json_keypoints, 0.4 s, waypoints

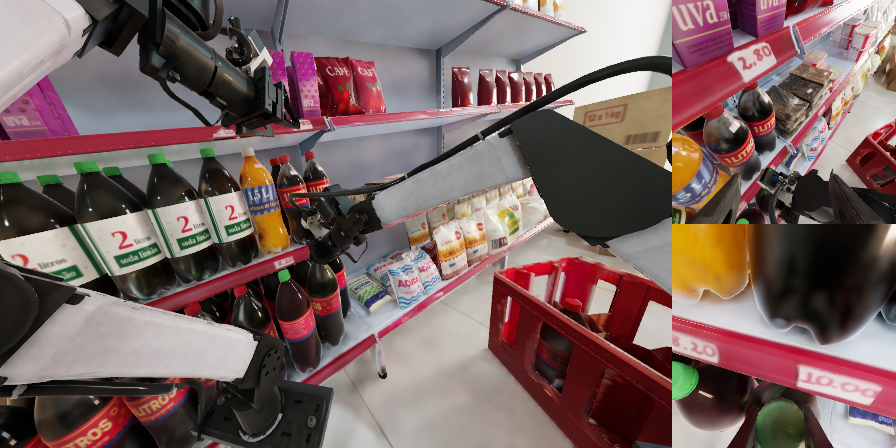R 297 283 352, 44 70 -56, 85 -53 1, 29. L 223 259 676, 91 -16 -38, -17 -98 0, 60. Camera -148 68 590, 91 29 -30, 25 -95 -18
{"right": {"points": [243.9, 199.2, 419.3, 276.0, 296.0, 351.7, 317.3, 270.4, 352.0]}, "left": {"points": [113.8, 278.4, 721.4, 216.1, 219.4, 676.0, 230.1, 298.5, 675.7]}}

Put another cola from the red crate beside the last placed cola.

{"right": {"points": [246.6, 197.6, 420.7, 290.7, 286.6, 352.7, 307.7, 276.1, 352.8]}, "left": {"points": [113.5, 278.3, 720.8, 216.5, 219.9, 676.2, 229.9, 298.5, 675.7]}}
